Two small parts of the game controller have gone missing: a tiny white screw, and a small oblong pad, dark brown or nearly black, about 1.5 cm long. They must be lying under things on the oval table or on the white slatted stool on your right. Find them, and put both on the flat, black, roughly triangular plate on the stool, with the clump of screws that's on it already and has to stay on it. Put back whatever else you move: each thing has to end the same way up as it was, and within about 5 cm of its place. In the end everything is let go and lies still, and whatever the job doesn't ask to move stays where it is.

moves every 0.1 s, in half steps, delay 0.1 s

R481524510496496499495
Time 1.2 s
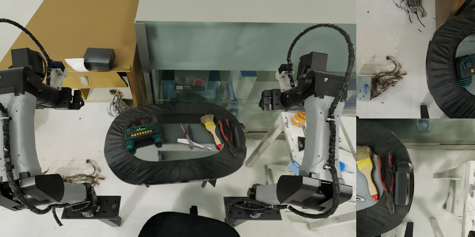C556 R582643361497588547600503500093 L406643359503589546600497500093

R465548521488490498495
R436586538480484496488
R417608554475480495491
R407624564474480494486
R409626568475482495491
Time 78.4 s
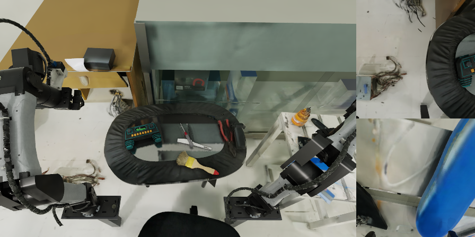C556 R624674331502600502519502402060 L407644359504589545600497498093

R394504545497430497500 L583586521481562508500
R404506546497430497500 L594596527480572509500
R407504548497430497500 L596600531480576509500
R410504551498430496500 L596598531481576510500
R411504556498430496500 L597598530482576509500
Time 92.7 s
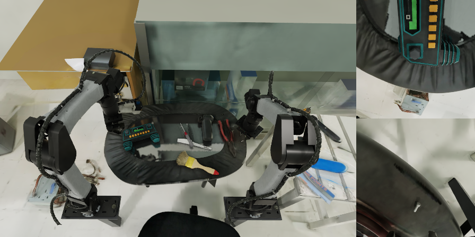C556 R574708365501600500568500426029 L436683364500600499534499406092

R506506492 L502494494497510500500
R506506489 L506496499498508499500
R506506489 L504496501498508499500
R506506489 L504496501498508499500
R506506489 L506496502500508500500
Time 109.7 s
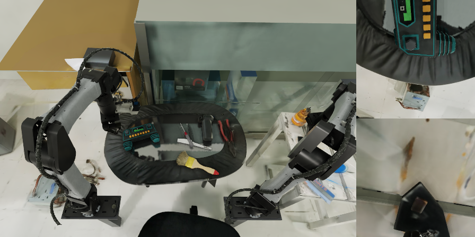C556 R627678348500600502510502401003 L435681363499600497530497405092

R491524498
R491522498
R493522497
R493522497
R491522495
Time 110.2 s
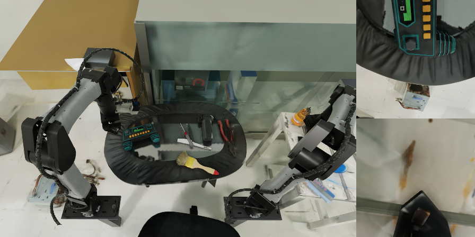C556 R627681348500600501510501400003 L435681363499600497530497405092

R493522497
R493520497
R500500500500500500500
R500500500
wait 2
R499498502
R500494503
R502496501501500498514
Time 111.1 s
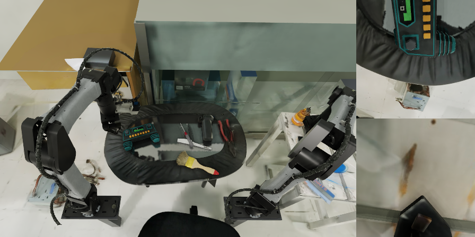C556 R627682349500600502510502400003 L435681363499600497530497405092

R498498499500500500508
R497500497
R497500497
R497500497
R497500497
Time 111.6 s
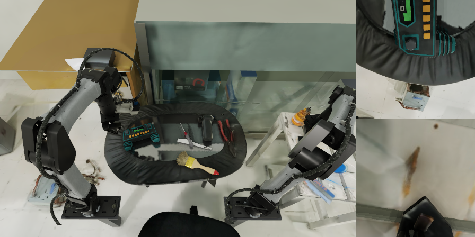C556 R627682349501600502510502400011 L435681363499600497530497405092

R497500497
R497488497
R497478497
R497460497
R495452496
R493450492
R490454490493500505500
R487474487492500507500
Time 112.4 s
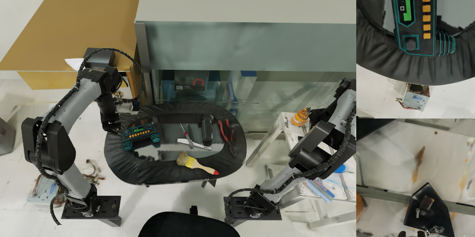C556 R629674351503600505510505401011 L435681363499600497530497405092

R487490487492500507500
R487502487492500507500
R490504490495500503500
R495502493
R495502493
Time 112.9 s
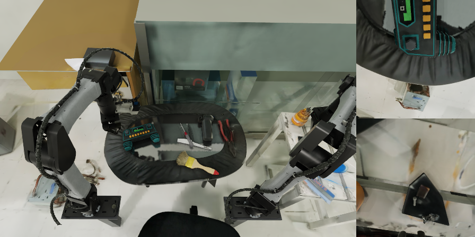C556 R628670350501600503510503401011 L435681363499600497530497405092

R495502493
R495502493
R495502493
R495502493
R495502493
R495502496
R497502495
R497502497
R497502497
R497502497
hold
R497502497
R497502497
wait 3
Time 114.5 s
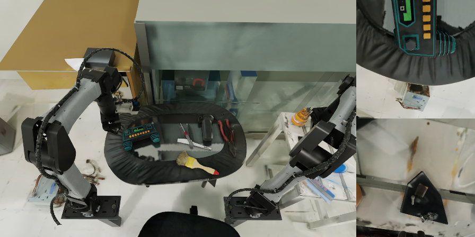C556 R627671349501600502510502400011 L435681363499600497530497405092

hold
hold
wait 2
R473502499500490500514
R443504497500478500514
R397506496502458501534
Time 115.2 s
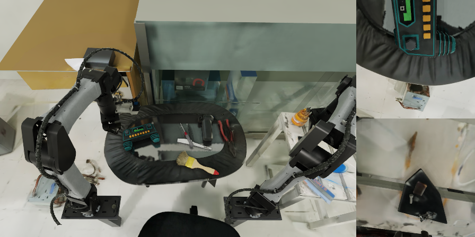C556 R625672348499600500512500401020 L435681363499600497530497405092

R373500500507446498527
R366500507508436496525
R371502513510434498511
R383508524508432499506
R388514527506432499500
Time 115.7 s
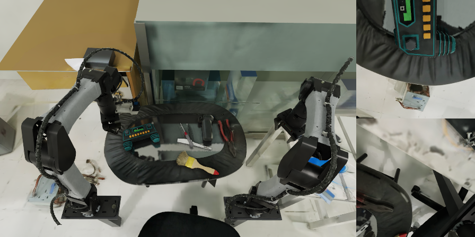C556 R599673348499600499545499411061 L435681363499600497530497405092

R390522537506432499500
R389528541507434501500
R389542551507436501500
R387556563507438501500
R386572577506438502500
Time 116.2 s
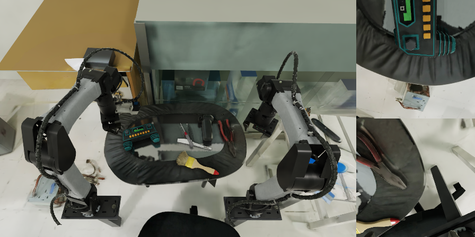C556 R571679353500600498584499446061 L435681363499600497530497405092

R387582586506440502500
R388582594506448502500
R387578601507454503500
R396564606512462504500
R407552602513468506500
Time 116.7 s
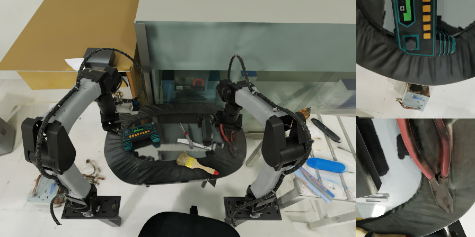C556 R548696365501600494598497480061 L435681363499600497530497405092

R429536584513474506500
R445528568511480506500
R467516548507486503500
R481508533506492502500
R488504524506496502500
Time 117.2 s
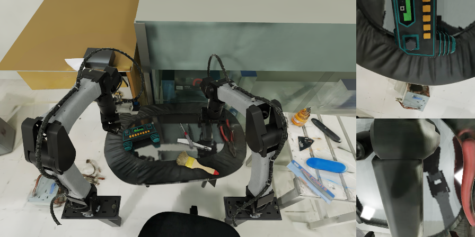C556 R536703376501600497600499494061 L435681363499600497530497405092

R492502519505496504500
R492502519505496504500
R491502518
R491502518
R491502518
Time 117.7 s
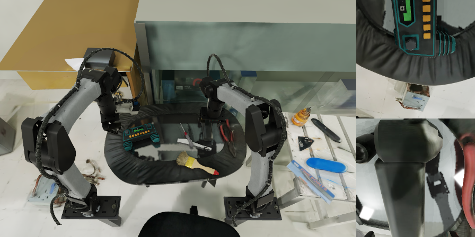C556 R536703377501600498600499495061 L435681363499600497530497405092

R491502518
R492504516
R492504516
R494504511
R495502509
R497502507
R497502507
R497502507
R497502507
R497502507
R498504506
R496504505
R497504503
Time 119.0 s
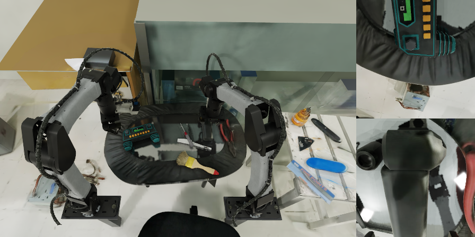C556 R536703378500600500600500496061 L435681363499600497530497405092

R497502503
R497502503
R497502503
R497502503
R496514505
R495526506499496502500
R495536506
R496544505500494500500
R497542500
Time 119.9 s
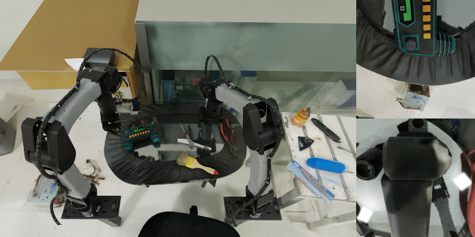C556 R535706380500600500600500497061 L435681363499600497530497405092

R501542496
R501536493
R501532493
R501524493
R500518490
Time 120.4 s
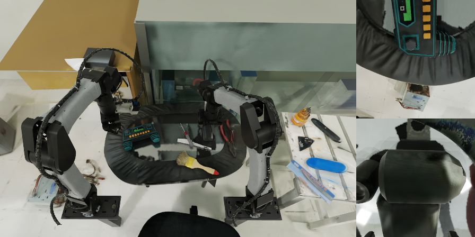C556 R535711380500600500600500499061 L435681363499600497530497405092

R502514488496500499493
R503512487496500499493
R504512485496498499486
R503512487496498499486
R504512485496500499486
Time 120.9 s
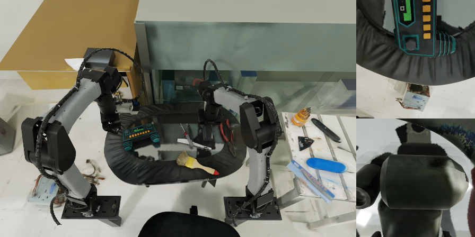C556 R534712381499600501600501499047 L435681363499600497530497405092

R503512487496500499486
R503512487496500499486
R504512485496500499493
R504512485496500499493
R504500485496500499493
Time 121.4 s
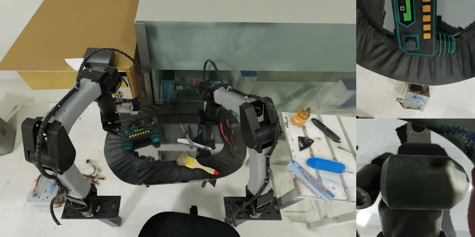C556 R534712381499600501600501499043 L435681363499600497530497405092

R504488485
R517468483
R529448483
R562444471
R590442465
R617446461
R627458454
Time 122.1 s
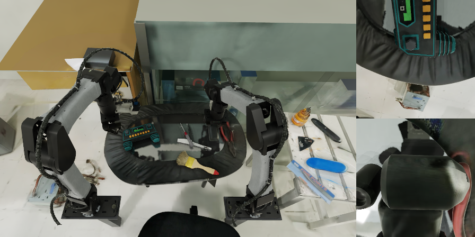C556 R543707378500600500600500499043 L435681363499600497530497405092

R627468451500498500490
R622474452500498500490
R601490455500498500490
R583506462
R547526474
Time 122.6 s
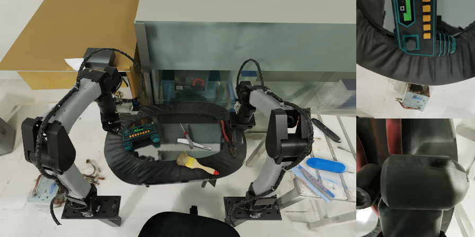C556 R568705371499600498600501494043 L435681363499600497530497405092

R520536488504494501490
R503532500507496501490
R502530504507498501490
R502526501
R501526498
